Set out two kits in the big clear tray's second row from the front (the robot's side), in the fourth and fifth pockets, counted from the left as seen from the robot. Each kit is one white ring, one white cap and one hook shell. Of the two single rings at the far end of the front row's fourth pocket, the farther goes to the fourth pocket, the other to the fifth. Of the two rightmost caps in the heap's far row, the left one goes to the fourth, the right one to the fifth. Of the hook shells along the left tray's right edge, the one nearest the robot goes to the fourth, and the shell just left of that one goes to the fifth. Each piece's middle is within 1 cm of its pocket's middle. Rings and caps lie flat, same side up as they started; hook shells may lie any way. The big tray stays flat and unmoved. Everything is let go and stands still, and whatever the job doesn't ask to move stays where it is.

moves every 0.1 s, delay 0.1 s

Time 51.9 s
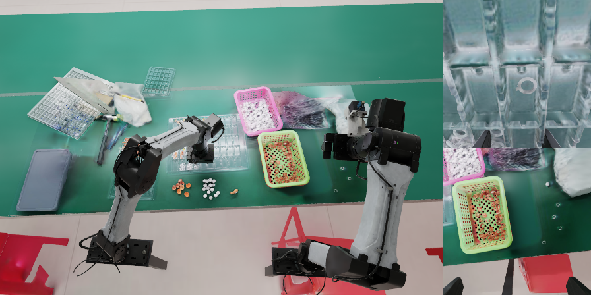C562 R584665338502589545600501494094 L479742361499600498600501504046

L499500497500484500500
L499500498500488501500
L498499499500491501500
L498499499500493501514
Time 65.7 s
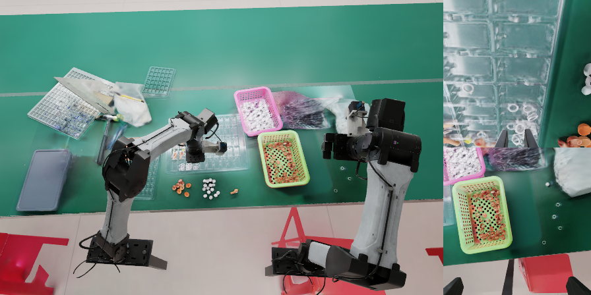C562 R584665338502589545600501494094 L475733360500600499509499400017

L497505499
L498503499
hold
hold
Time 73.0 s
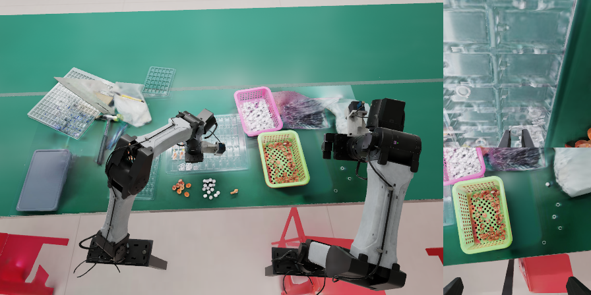C562 R584665338502589545600501494094 L474736361498600496508496400012

L501487501
L502490501
L501496500
hold
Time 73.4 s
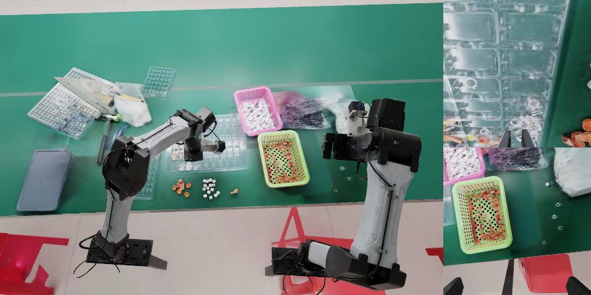C562 R584665338502589545600501494094 L474733362499600498508498400012

L500503499
L500503499
L500503499
L500503499
L500503499
L500503499
L500503499
L499502500
L499502500
L500500509
L501498516
L501497521
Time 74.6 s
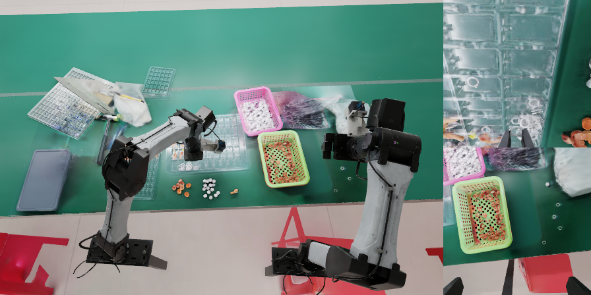C562 R584665338502589545600501494094 L474731363500600498508499400012

L498502519
L494507509497500502500
L493510504496501503500
L493511504497501503500
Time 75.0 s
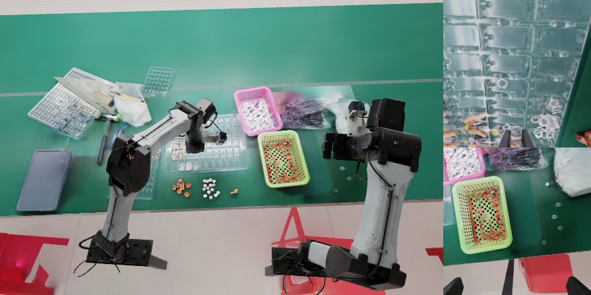C562 R584665338502589545600501494094 L475729369501600500510500400012

L494512507498501502500
L493513509
L493513510
L494512511
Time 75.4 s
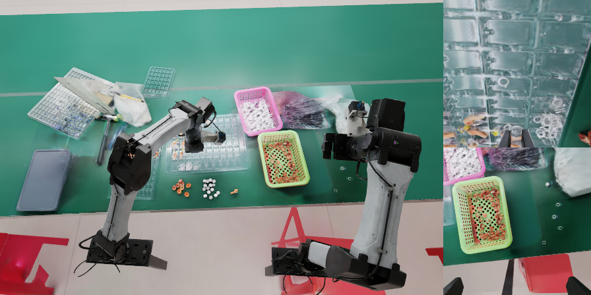C562 R584665338502589545600501494094 L474730370500600499510499401012

L496510508
L497509506
L498508504
L498508504
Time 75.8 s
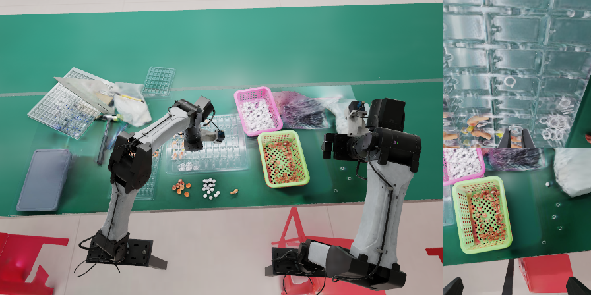C562 R584665338502589545600501494094 L473731371500600499510499401012

L498508503
L498509503
L498508503
L498505502
L499501502
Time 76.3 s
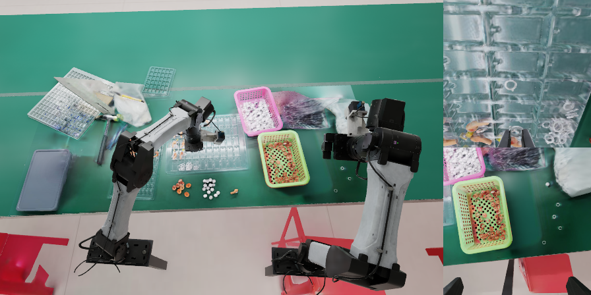C562 R584665338502589545600501494094 L473733372499600498509498400012

L499499501
L499498501
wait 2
L498504502
L497507502
L497510503
L497513501
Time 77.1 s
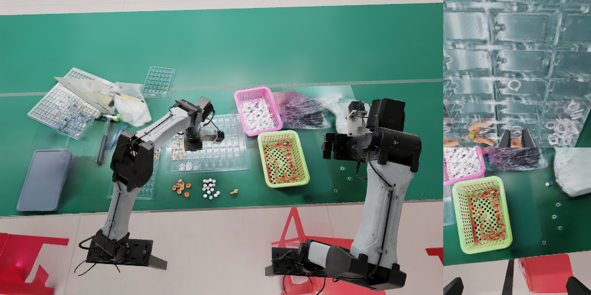C562 R584665338502589545600501494094 L473734373499600499509499400012

L497516499
L498516497
L499516497
L499516497
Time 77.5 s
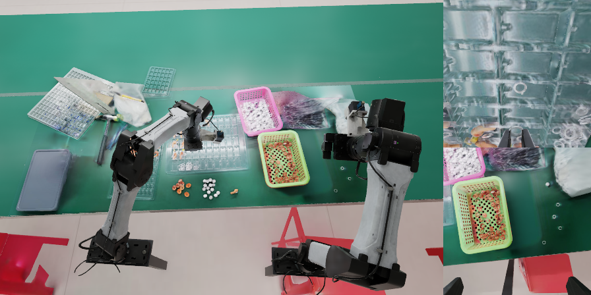C562 R584665338502589545600501494094 L473735374500600500509500400012

L498515497
L498513496
L498510496
L498509496
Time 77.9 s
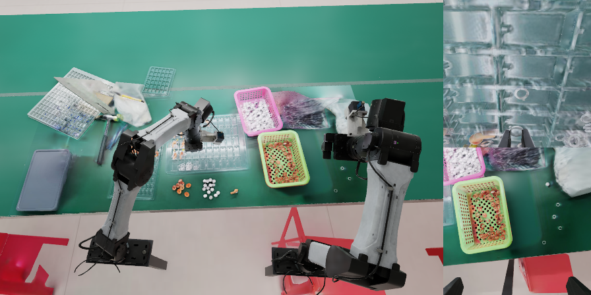C562 R584665338502589545600501494094 L473737374500600500509500400012

L498508496
L498508496
L498507496
L499505497
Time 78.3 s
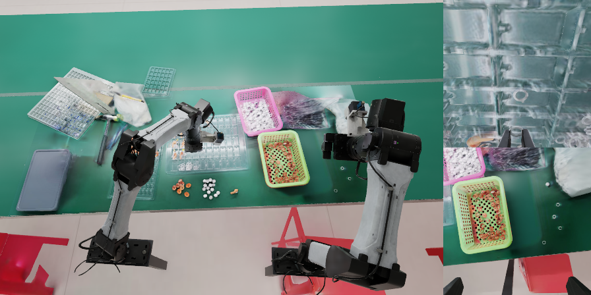C562 R584665338502589545600501494094 L472739374499600499509499400012

L500502499
hold
hold
hold
L500500500500500500508
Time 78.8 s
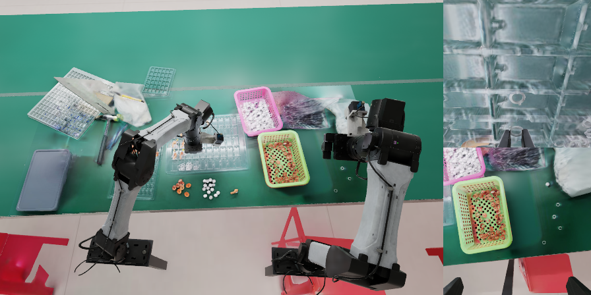C562 R584665338502589545600501494094 L472740373499600498509498400012

L500500500500500500508
L500500500500500500505
hold
hold
